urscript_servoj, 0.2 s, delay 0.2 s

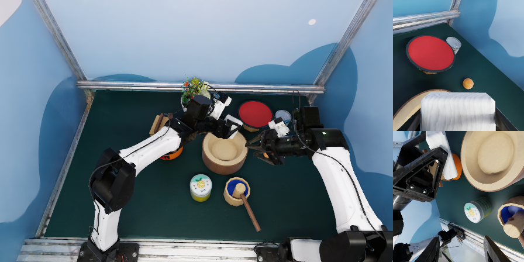R joints 2 79 77 -66 -46 31, 291 -174 255, 25 72 -64, -23 -60 -77, 51. L joints -37 116 95 -7 24 -14, 424 -112 214, 39 -81 -44, -73 -56 39, 74. Camera -80 7 901, 56 1 -83, 3 -100 1
servoj([0.0277, 1.3811, 1.3429, -1.1461, -0.8011, 0.5423]) # right
rq_move(116) # right
servoj([-0.6517, 2.0330, 1.6635, -0.1138, 0.4237, -0.2408]) # left
rq_move(55) # left

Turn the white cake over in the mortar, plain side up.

servoj([0.1674, 1.1116, 1.1027, -1.0993, -0.5022, 0.3768]) # right
rq_move(119) # right
servoj([-0.7255, 2.2089, 1.9776, -0.6225, 0.1795, -0.0520]) # left
rq_move(165) # left
